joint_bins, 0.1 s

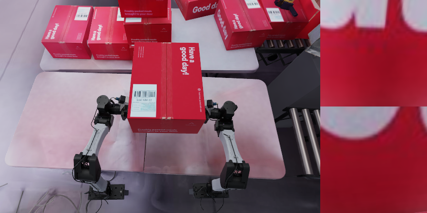R joints -4 92 69 23 -86 1, 376 -167 353, 13 99 0, 99 -13 -3, 30. L joints -7 101 78 23 86 -4, 382 93 352, -4 -100 0, -100 4 6, 31. Camera -17 0 1248, 42 -1 -91, -1 -100 1

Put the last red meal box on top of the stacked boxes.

128 130 130 130 128 129 35 128 131 129 137 128 123 35
